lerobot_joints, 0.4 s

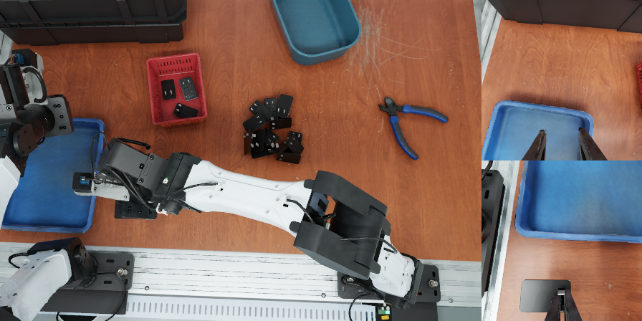R joints 72 125 94 -26 -12 -17, 140 223 70, -3 58 -82, 100 3 -1, 5. L joints 10 65 43 -33 0 0, 293 351 131, 56 10 -82, 17 -99 0, 30. Camera 8 4 855, 26 -1 -96, 4 -100 2
{"right_j1.pos": 71.6, "right_j2.pos": 124.8, "right_j3.pos": 94.1, "right_j4.pos": -26.1, "right_j5.pos": -11.5, "right_j6.pos": -16.8, "right_grip.pos": 5, "left_j1.pos": 10.3, "left_j2.pos": 64.8, "left_j3.pos": 42.8, "left_j4.pos": -32.7, "left_j5.pos": 0.4, "left_j6.pos": 0.2, "left_grip.pos": 32}

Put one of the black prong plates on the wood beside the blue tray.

{"right_j1.pos": 72.0, "right_j2.pos": 128.9, "right_j3.pos": 92.5, "right_j4.pos": -18.6, "right_j5.pos": -9.7, "right_j6.pos": -16.0, "right_grip.pos": 0, "left_j1.pos": 10.3, "left_j2.pos": 64.8, "left_j3.pos": 42.8, "left_j4.pos": -32.7, "left_j5.pos": 0.4, "left_j6.pos": 0.2, "left_grip.pos": 32}
